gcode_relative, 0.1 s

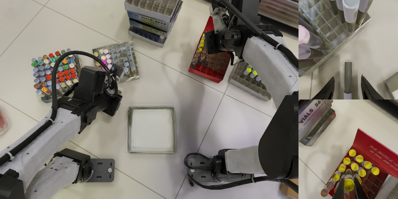R 395 -195 122, 54 12 -83, 21 -98 -1, 14. L 239 126 33, 44 -24 -86, -48 -88 0, 41. Camera 4 1 710, 31 1 -95, 0 -100 -1

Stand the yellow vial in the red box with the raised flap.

T1 G91 G1 X-0.5 Y0.0 Z-2.2 A0.0 B0.0 C0.0 S7.0
T2 G91 G1 X-0.2 Y0.1 Z-1.2 A0.0 B0.0 C0.0 S39.6
